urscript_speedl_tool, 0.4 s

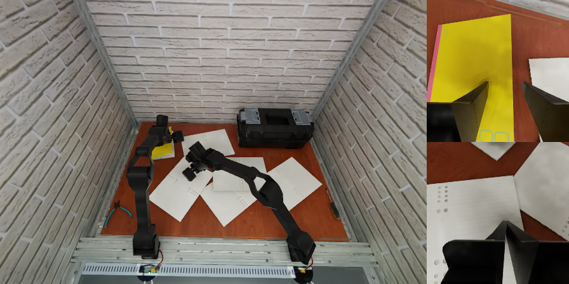R -91 841 512, -42 83 38, 65 -2 76, 0. L -251 836 682, 0 85 52, 98 -11 18, 48. Camera 890, 1 78 63, 100 -1 0

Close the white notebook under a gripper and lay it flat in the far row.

speedl(in_tool([0.000, 0.000, 0.000, 0.00, 0.00, 0.00]), a=5) # right
rq_move(255) # right
speedl(in_tool([-0.022, 0.007, 0.034, 0.00, 0.00, 0.00]), a=5) # left
rq_move(114) # left
